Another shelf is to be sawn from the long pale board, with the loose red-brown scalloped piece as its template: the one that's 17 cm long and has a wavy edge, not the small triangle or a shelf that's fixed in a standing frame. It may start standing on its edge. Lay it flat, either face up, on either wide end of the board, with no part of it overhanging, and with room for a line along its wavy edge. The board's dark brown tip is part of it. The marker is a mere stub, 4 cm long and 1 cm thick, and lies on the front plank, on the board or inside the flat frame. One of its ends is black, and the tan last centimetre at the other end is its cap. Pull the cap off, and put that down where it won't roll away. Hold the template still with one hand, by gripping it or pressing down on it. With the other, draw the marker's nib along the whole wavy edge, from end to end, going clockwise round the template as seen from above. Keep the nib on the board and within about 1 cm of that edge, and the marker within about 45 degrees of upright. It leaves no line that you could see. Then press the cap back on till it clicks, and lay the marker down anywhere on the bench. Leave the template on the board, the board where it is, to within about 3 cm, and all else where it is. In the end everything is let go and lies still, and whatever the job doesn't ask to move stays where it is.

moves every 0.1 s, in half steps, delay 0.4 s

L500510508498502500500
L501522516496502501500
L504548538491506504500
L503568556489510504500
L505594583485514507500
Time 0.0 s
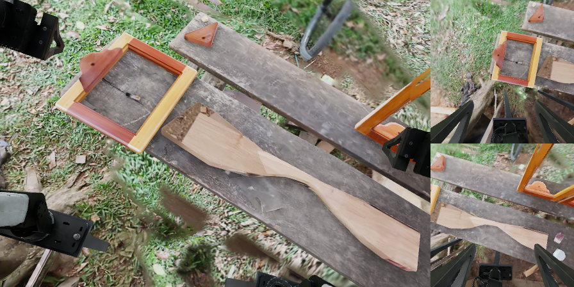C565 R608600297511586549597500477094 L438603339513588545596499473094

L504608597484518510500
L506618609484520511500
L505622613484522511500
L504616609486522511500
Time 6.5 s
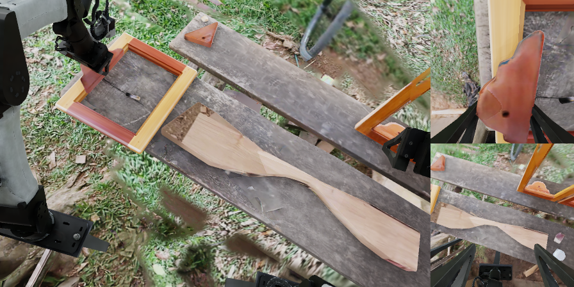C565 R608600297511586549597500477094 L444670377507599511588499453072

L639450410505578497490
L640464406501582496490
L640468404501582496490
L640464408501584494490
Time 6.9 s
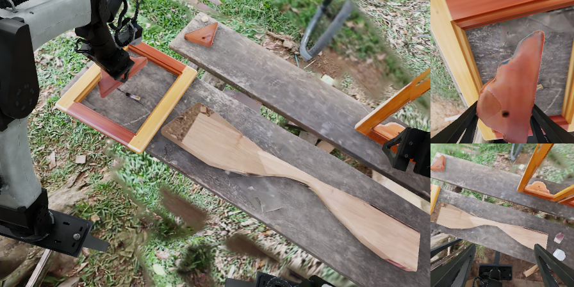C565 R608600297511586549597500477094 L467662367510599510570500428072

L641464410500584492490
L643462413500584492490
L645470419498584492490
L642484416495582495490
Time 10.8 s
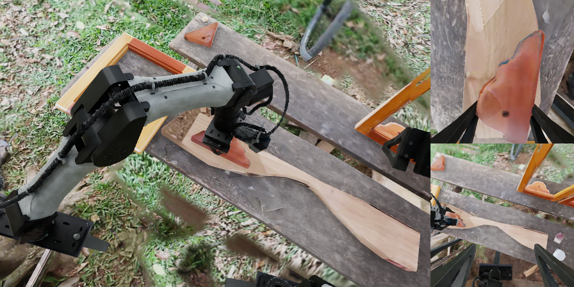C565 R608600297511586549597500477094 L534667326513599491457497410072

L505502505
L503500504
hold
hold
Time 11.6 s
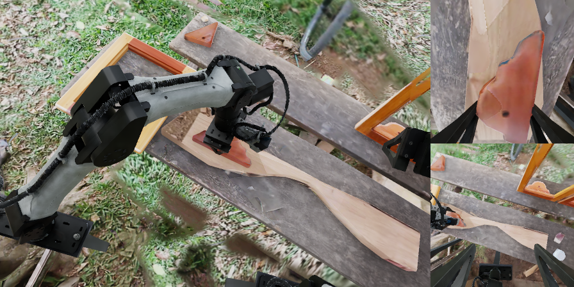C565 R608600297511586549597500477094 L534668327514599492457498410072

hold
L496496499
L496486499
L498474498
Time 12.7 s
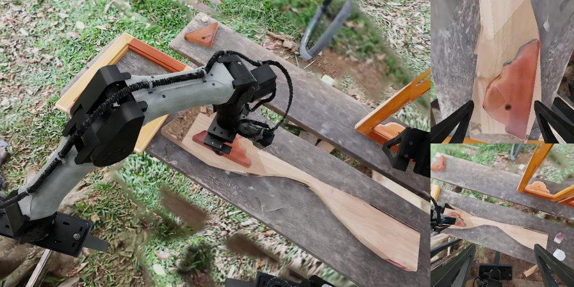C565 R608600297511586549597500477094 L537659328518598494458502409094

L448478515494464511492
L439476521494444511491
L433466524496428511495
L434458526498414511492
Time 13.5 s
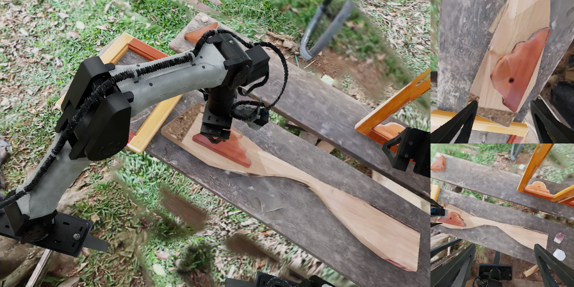C565 R608600297511586549597500477094 L526656332511599493492494400079

L439470529502396510495
L439468529506394509492
L437468529506394509495
L439468531508394509492
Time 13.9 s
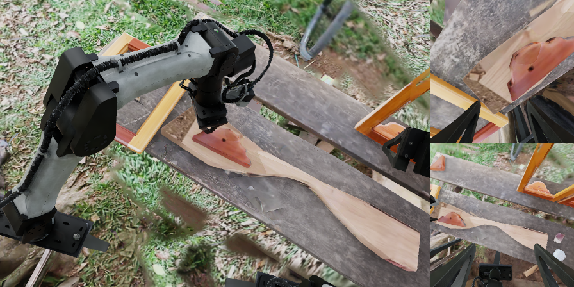C565 R608600297511586549597500477094 L517656337507600495547493412069

L439470533508396509494
L437472531510396508492
L435472530510396510495
L434470528510394510492
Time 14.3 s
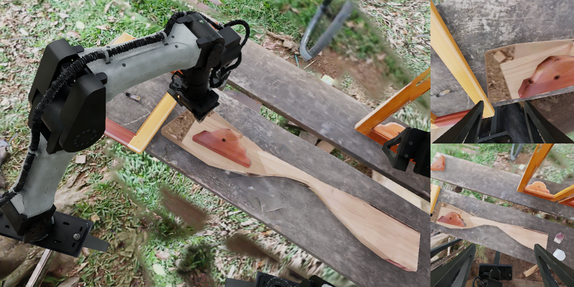C565 R608600297511586549597500477094 L508655342503600498585497447059

L437470529512394510494
L432472526512394510492
L430472525513396512495
L428470525513396512493
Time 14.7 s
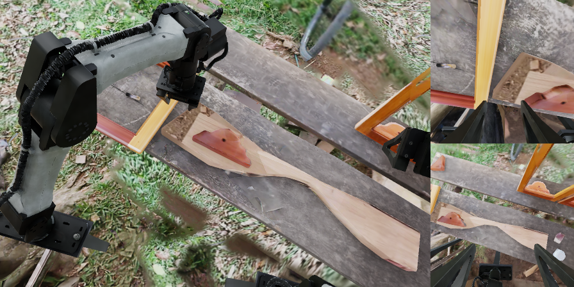C565 R608600297511586549597500477094 L502655346499600500599501490050

L428470525515396511495
L427470523515396513492
L427472521515396513495
L430482518515406513500
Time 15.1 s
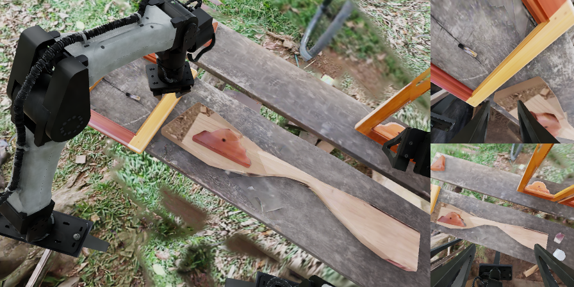C565 R608600297511586549597500477094 L494655352495600502591504541040

L432492516513414512500
L439512512511432512500
L450524514512448510500
L464532515512468508500
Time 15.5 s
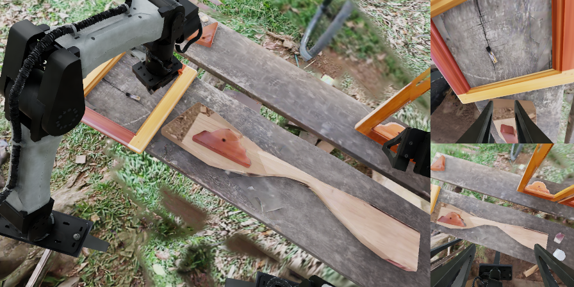C565 R608600297511586549597500477094 L485655357490599503560503580033

L475534517511484506500
L485516517513492503500
L489500517511498504500
L493488514509500504500
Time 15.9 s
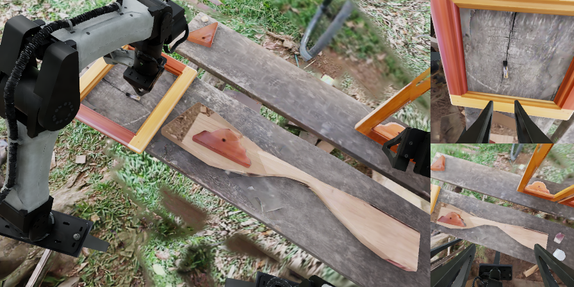C565 R608600297511586549597500477094 L477662357485599500533505594033

L490484512509500504500
L490482510507500507500
L487482509506500507500
L489484506505502505500
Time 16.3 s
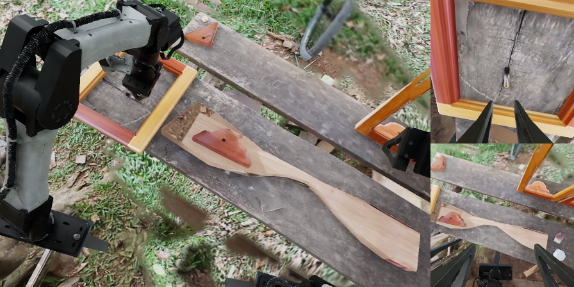C565 R608600297511586549597500477094 L477666358486599501530503596033

L493484504
L496484501
L498486500
L500490498
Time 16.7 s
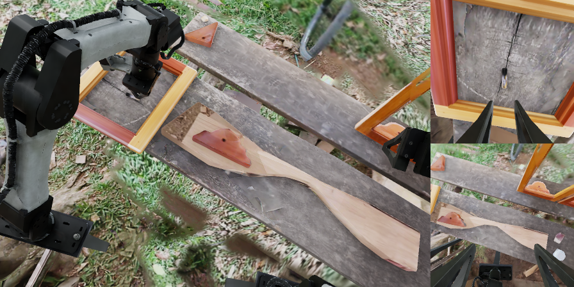C565 R608600297511586549597500477094 L476666359484599503529502596033

L500494498
L500496498
hold
hold
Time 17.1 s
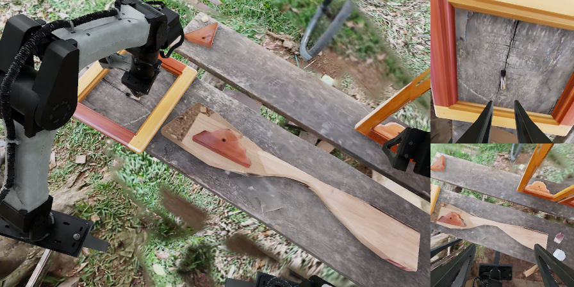C565 R608600297511586549597500477094 L476665360484599505529500596033

hold
hold
hold
L500510500
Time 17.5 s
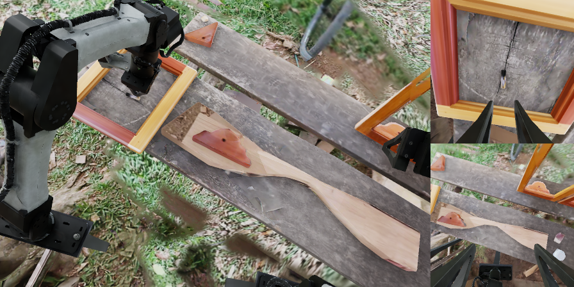C565 R608600297511586549597500477094 L475664360483598505529500596033

L498520500
L496534501502500500500
L496544501
L496550501504502497500
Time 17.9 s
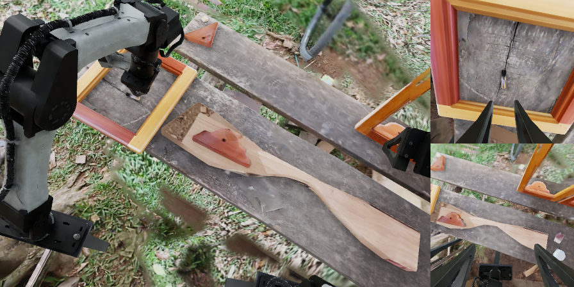C565 R608600297511586549597500477094 L475664359483598505530501595033

L501536506
L504534507505502497500
L506528509505500497500
L505532505
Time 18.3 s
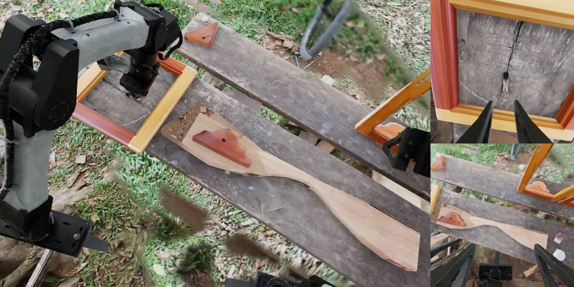C565 R608600297511586549597500477094 L474668358483598504530502595033

L503534504
L502532502
L502534502
L500538500
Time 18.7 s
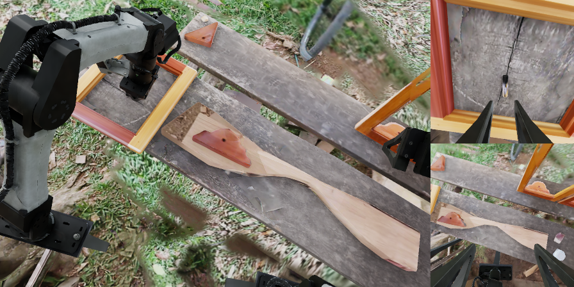C565 R608600297511586549597500477094 L474670359484599505530500595033

L500536500
L500532500
L500528500
L500528500
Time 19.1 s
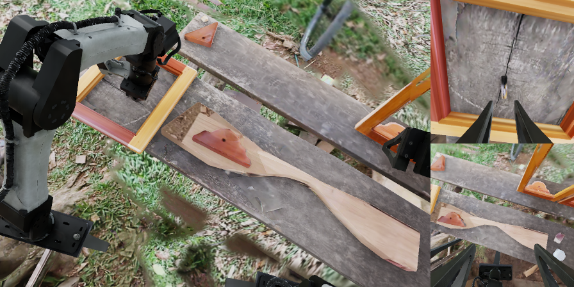C565 R608600297511586549597500477094 L474671359484599506530499595033

L500528498
L500528498
L500526498
L500522500
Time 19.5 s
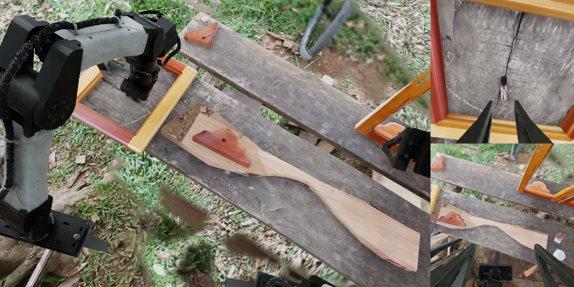C565 R608600297511586549597500477094 L474672360484599507530498595033

L500518500
L499516496
L499514494
L497508496
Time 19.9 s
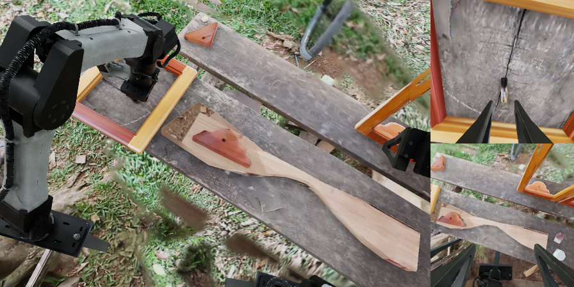C565 R608600297511586549597500477094 L475673360485599508530497595033

hold
hold
hold
hold
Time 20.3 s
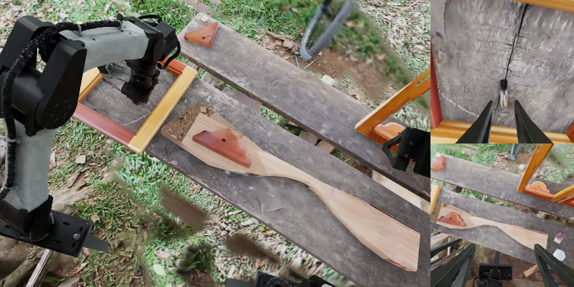C565 R608600297511586549597500477094 L474675360484599506530499595033

L500498500500500500468
L500498500500500500468
L500498500500500500488
L500498500500500500492
L500498500500500500492
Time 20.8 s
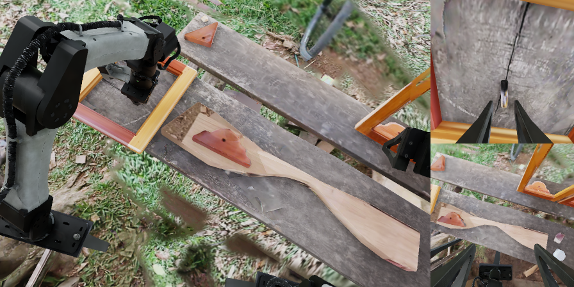C565 R608600297511586549597500477094 L474675359484599506530499595011

L500498500500500500492
R491504506500498502493 L500490500
R480510512501494504493 L500482500
R458520525500488508488 L504460497
R436530538501482514492 L505436497
R411540555502474520488 L514408497502506498492
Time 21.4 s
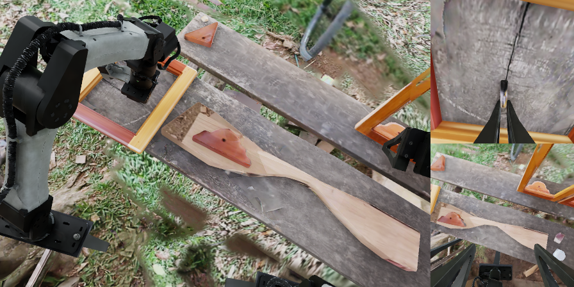C565 R608600297511586549597500477091 L474675359484599506530499595010

R395548566503470526492 L519390492504514497492
R381554578502466530488 L525388483507528493492
R375556585503464534492 L530388477508544490492
R369556588503464534489 L540406475513564485492
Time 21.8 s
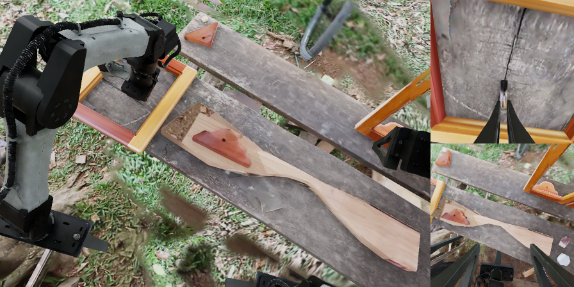C565 R597605302501587548599505489075 L475670361484599506531499595010

R365554587505464536492 L545426479519578482492
R363552587505462536489 L549450480523588481492
R362550585506462538492 L554464487527596480492
R362550585506462538488 L563468497534600479492
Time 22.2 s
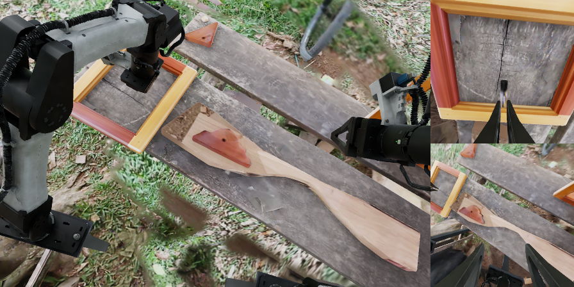C565 R581614312483587545598516506062 L478660360487599511544496590010

R360552582504460538492 L568464504540602477492
R357550580504460538489 L573458507547602478492
R357546580504458538492 L578452513550602477492
R363530579508460537494 L578450513555602480492
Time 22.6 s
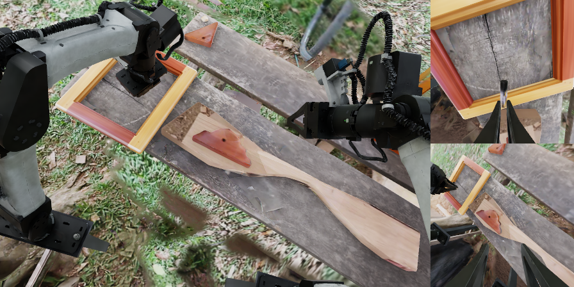C565 R559625326459583538591532527046 L480659353499598519580489560010

R371514578512462536500 L578450513560600482492
R387508564513466534500 L580448512564598485492
R399506553510468531500 L582442514566598484492
R429498533509476523500 L582438514572596485492
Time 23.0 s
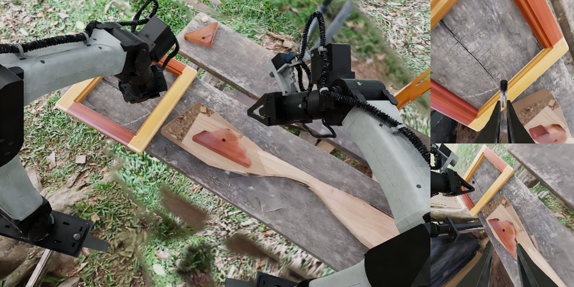C565 R539637337441577526578546541036 L485659351515594529597480516010

R455490518508482517500 L582434514575594487492
R474484503507488513500 L582428512579592488492
R480482502506490509500 L584420513583590489492
R482486504506492509500 L584412511588588490492
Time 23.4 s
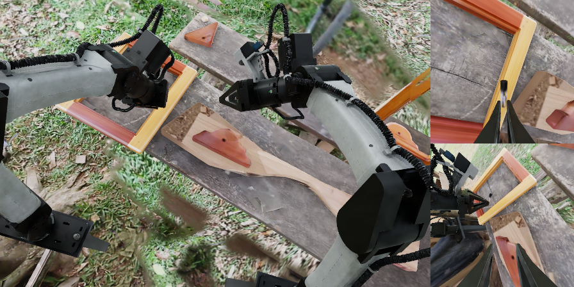C565 R527641345431569520568553551036 L490661350529588538594482470010

R482486504504492507500 L582404510590586490492
R484490503503494505500 L581398508594584491492
R488496500501496504500 L581392506596582490492
R493504495 L582404502594574491492
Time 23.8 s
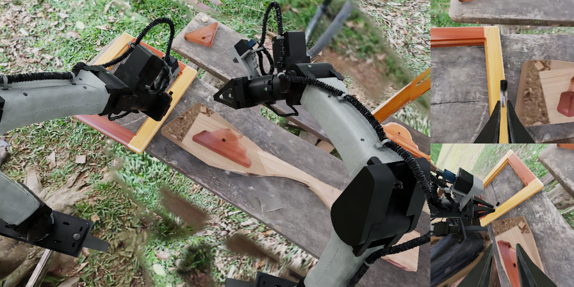C565 R526640345429568520566553553036 L495662349542579544577495436010

R497508496 L582416500592570489492
R500508500 L579420496579558488492
R502506500 L577424496569548488492
R502504500 L573422495552536485492
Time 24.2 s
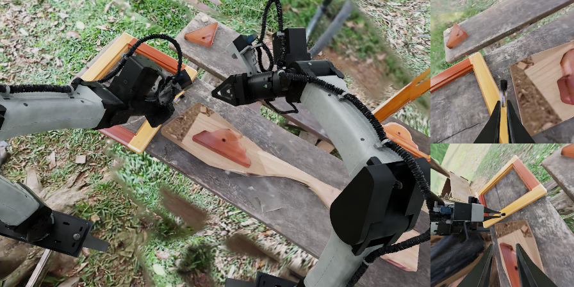C565 R524638346427565520563554556036 L501659349555567550549522416010

L566422493540526484492
L552430493527518484492
L541436500523514483492
L534438505521510481492
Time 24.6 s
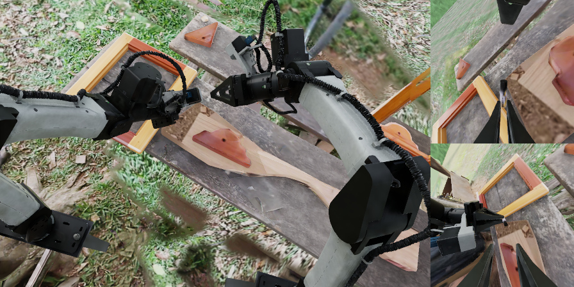C565 R524639346427565519563555555036 L508656348565555552529546416010

L532438508519510482492
L532438506519510482492
L532440506517508482492
L530442506517508482492
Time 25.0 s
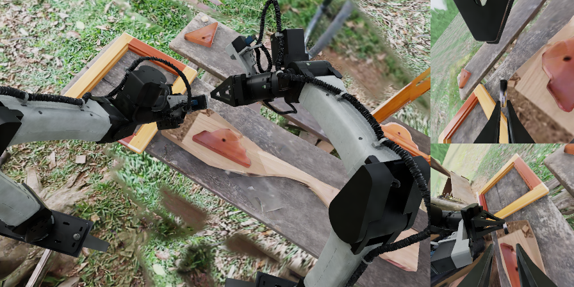C565 R524639346427565519563555555036 L510655347568553551525549417010

L526448505513508485492
L519460504510506488492
L511472502507502493492
L504484499503500495492
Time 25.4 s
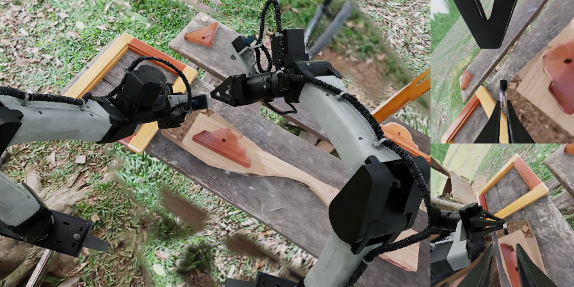C565 R524639346427565519563555555036 L512653347570550552525551418010

L500492498
L498494500
L498496500
L498496500
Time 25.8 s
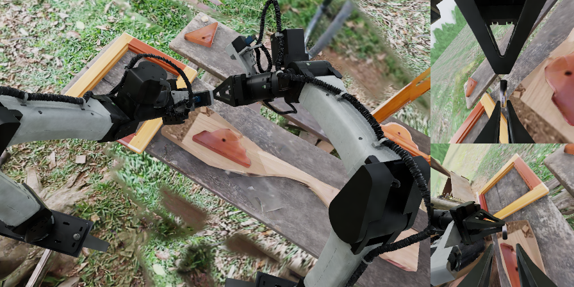C565 R524639346427565519563555555036 L515648348573544552525554419010

L498496500
hold
hold
L498504500
L498504498
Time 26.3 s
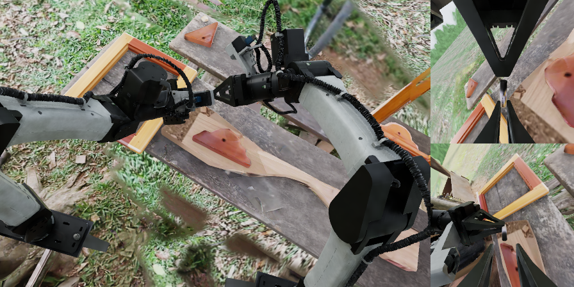C565 R524639346427565519563555555036 L515648348573543552525554420010

L498504500
L498504500
L502502500
L506500499
L512496498
L516492499
L515492501
L513494502
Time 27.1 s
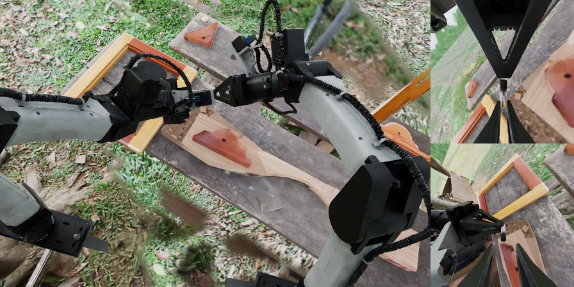C565 R524639346427565519563555555036 L515647347574543552525554420010

L506500501496496503492
L504504501495496505492
L500508502495496505492
L498508502495496503492
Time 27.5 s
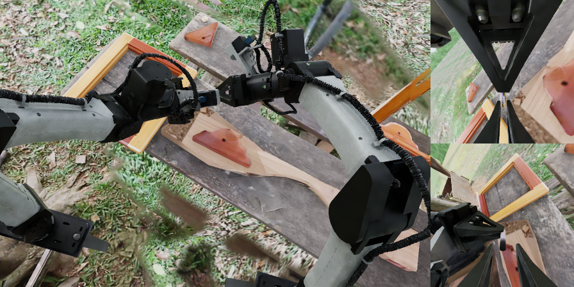C565 R524639345427565519563555555036 L519643347575541551525555420010

L496510503496496503492
L495512503496496503492
L495512503496496503492
L496512503496496503492
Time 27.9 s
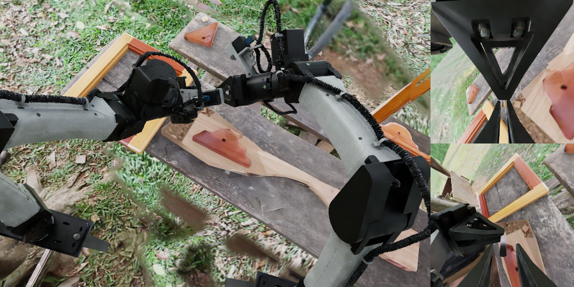C565 R524639345427565519563555555036 L520643347575541551524555420010

L496512501496496503492
L496510501
L498510500
L498508500
L500506500
L500506500
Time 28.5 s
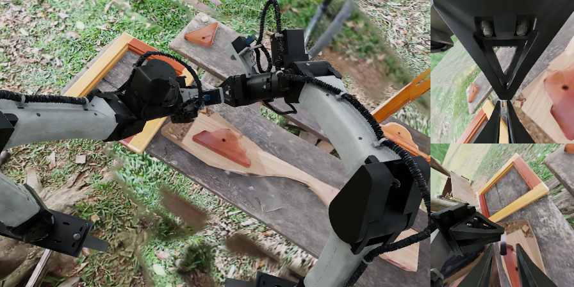C565 R524639345427565519563555555036 L519643347574542552526554420010

L500504500
L500504500
L500504500
L500504500
L500504500
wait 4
R500500500500500500464
R500500500500500500464
R505482503502500500485 L488512502495496507492
R511464506504502499492 L476518503491492514492
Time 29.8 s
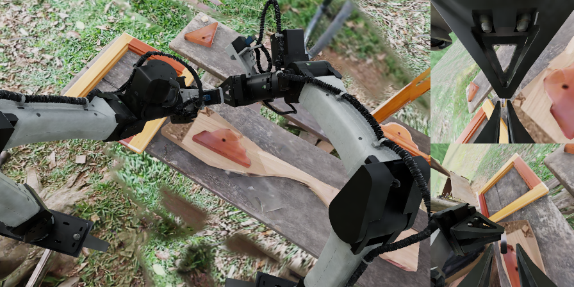C565 R524639346427565519563555555025 L519644347574543552526554420010

R514446507506504501492 L464528503488488521492
R514426509508504500492 L452536504483484526492
R514414509511504502492 L439544502482482530492
R516410509511504504492 L431554502481480535492
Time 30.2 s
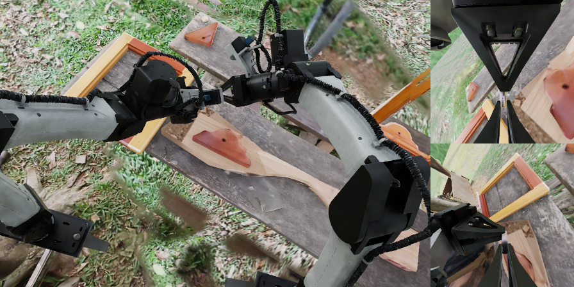C565 R524639345427566518563555555008 L519644347573544552525554419010

R518414509513504503492 L425570501477478537492
R518424509513504503492 L425580501477478537492
R520422508513504505492 L420588500476478540492
R520420510513504505492 L416596501476476542492
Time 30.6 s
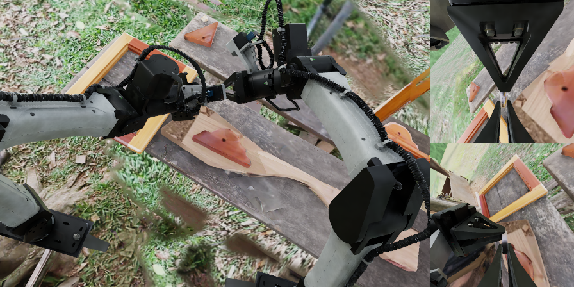C565 R524635346428566519564554555008 L520640347573544552525554419010

R522416510513504505492 L412598500474474544492
R522412510515504505492 L408604499473474546492
R525414511515504505492 L404614499471472549492
R525420511515504505492 L404620499471472549492
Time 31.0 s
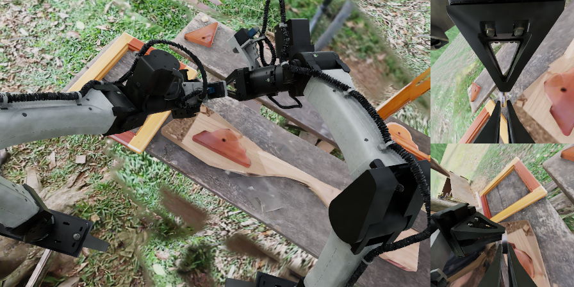C565 R524633346428566519564554555008 L520638347573544552525553419010

R524424509515504505492 L404622499471472549492
R522430510513504505492 L403628497469472549492
R522430510513504505492 L403628497469472549492
R523430512513504505492 L402628500469472549492
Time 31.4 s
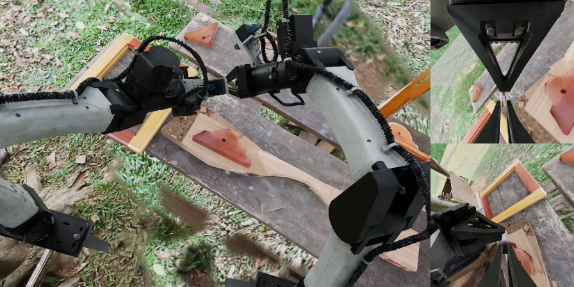C565 R525630346428567520564554555008 L520635347573543552526554420010

R523430512516504507492 L402628500471472549492
R518438510516504507492 L405626497471474549492
R497460495509498506492 L450570486481490528492
R480490492501494504492 L492510489495500507492
